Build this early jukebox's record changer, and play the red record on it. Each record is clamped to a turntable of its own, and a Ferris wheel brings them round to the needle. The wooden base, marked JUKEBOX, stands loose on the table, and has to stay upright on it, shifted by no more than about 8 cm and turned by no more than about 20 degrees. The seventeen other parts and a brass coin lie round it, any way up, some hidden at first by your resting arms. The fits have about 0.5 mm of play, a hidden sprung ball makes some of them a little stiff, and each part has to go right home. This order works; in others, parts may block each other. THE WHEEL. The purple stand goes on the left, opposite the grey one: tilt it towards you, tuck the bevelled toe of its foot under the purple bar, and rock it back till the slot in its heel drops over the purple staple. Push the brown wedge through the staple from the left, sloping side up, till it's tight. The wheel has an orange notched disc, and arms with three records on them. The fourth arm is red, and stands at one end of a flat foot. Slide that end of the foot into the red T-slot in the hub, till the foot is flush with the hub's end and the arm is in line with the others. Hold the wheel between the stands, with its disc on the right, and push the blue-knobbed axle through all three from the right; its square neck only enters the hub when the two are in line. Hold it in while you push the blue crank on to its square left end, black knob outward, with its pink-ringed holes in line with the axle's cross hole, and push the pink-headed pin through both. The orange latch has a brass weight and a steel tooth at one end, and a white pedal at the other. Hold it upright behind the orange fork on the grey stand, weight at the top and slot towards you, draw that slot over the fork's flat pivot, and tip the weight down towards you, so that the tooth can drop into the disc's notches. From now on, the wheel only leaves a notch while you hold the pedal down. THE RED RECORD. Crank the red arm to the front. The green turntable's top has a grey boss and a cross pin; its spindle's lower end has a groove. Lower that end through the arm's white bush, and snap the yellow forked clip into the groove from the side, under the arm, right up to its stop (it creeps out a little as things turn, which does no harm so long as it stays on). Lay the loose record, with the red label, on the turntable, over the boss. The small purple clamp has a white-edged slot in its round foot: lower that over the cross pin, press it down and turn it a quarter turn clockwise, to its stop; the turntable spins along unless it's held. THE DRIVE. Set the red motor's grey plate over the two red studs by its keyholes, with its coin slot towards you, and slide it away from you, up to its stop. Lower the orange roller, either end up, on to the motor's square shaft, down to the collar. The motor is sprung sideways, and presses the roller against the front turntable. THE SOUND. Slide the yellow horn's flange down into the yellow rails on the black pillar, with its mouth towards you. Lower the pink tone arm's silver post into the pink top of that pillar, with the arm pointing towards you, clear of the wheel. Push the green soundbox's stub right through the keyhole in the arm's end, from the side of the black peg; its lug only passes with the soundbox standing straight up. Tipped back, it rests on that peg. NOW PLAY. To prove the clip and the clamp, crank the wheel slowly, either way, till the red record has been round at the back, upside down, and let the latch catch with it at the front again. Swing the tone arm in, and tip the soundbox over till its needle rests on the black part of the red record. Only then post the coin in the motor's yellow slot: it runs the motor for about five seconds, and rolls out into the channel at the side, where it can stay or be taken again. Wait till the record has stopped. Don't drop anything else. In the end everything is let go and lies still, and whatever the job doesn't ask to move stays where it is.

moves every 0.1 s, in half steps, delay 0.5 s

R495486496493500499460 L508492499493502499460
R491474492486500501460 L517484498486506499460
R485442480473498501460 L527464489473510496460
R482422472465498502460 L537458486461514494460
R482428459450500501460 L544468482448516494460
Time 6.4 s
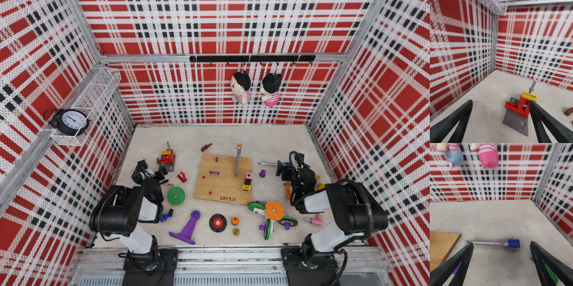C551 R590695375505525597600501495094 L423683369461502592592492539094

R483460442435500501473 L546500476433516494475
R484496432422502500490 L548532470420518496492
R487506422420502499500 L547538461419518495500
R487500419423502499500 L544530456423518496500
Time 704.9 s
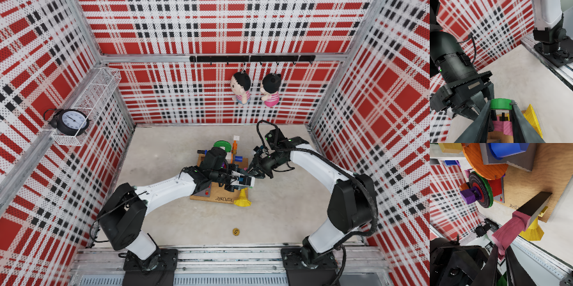C551 R533678346428568490569571483013 L537669336593537501481551416033

R507506498 L479500506
R510506498498502496490 L475502508
R511508496 L470502511
R509508495 L471502510
R508508494 L475500508
R508508494 L475502508
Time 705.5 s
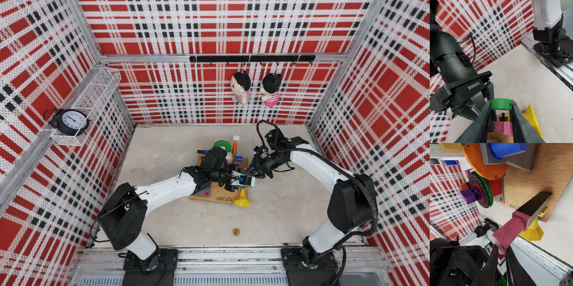C551 R533678346428568490569571483013 L537669336593538501480551416033

R508508494 L478502508
R507506495 L478500508
R508506494 L478500508
R507506495 L482500506
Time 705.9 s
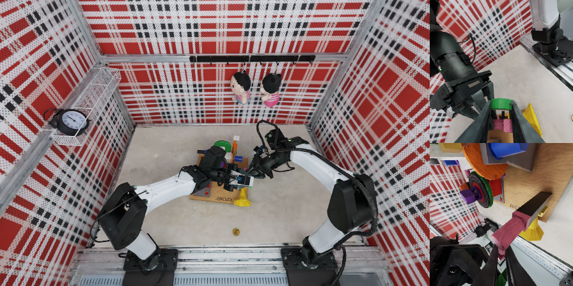C551 R533678346428568490569571483013 L536669336593537499479551417033

R507506495 L486498504
R507506495 L489498504
R507506495 L489500504
R507506495 L492500504
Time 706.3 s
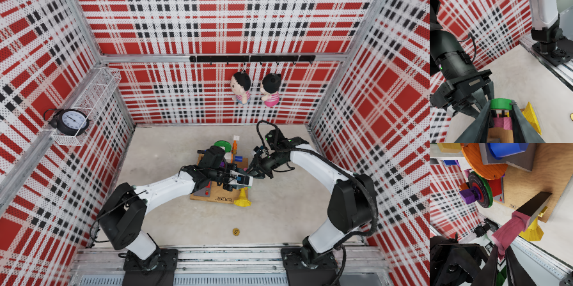C551 R533678346428568490569571483013 L535669336593538499479550416033

R507504495 L492498504
R505504497 L492498504
R501500498 L497500500
R494496501502498501490 L503502497500500500490
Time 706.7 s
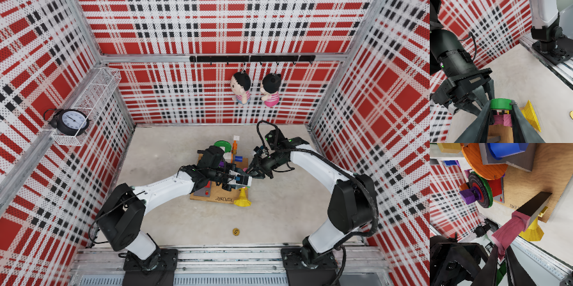C551 R533678346428568491569571483013 L534669337592538500479551417033

R494494501 L503502497
R494494501 L504502498
R494496501 L503502497
R494496501 L503502497
R494496501 L504502498
R496496502 L504502498
R496496502 L504502498
R497496503 L503502497
R497496503 L503502497
R497496503 L504502498
R497496503
R497496503
R497496503
R497496503
R497496503
R500498503 L503500500500496500490
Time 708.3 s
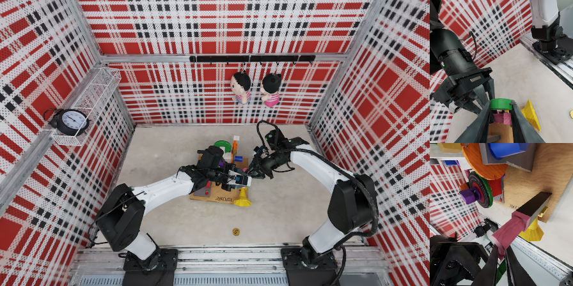C551 R533678346428568491569571483013 L534670337592538500479551417033

R503500503498500499490 L502500501500494500490
R506502502 L500498503499486502490
R507504501497502497490 L498498506499482502490
R508506499 L498498506499478502490
R510506498497502495490 L496496507497476500490
R508506496 L495498506494488501490
R508506496495502496490 L494498508494500501490
R508506496494504498490 L492498504492510501490
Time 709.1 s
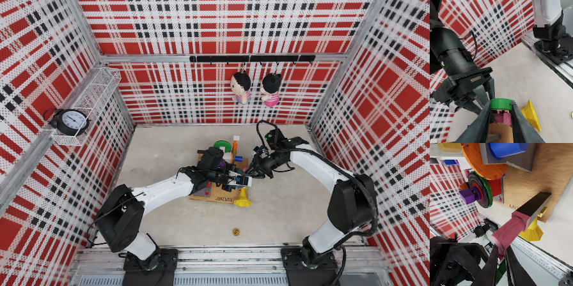C551 R533678346428569490569570484013 L534670337592538504482552416033

R507506495494504498490 L493498502492516501490
R507506495494504498490 L492498504493512502490
R507506495494504498490 L493498502496508502490
R507506495494502498490 L497498500496500502490
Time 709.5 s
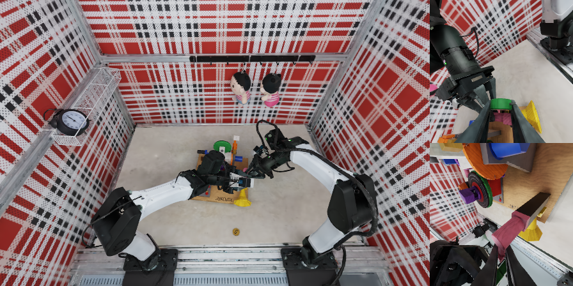C551 R533678346429569490570570485013 L535670337592539511487554417033

R505506497494502498490 L499498502496492502490
R505506497494502498490 L500498503496486502490
R507506495494502498490 L499498502497482500490
R505504497494502498490 L496498505497492500490
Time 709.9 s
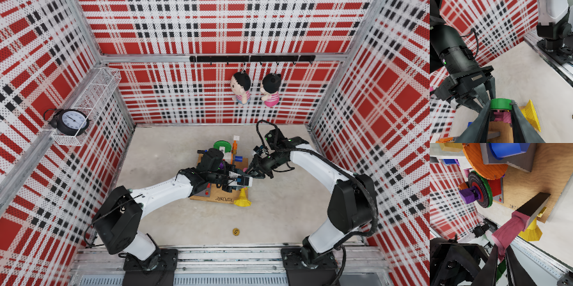C551 R533678346429569490570570485013 L534670337592538506484552416033

R505504497494502498490 L492498506496502499490
R505504497494502498490 L493498502494512501490
R505504497494504498490 L494498501494518501490
R505504497494504498490 L496498502494510501490
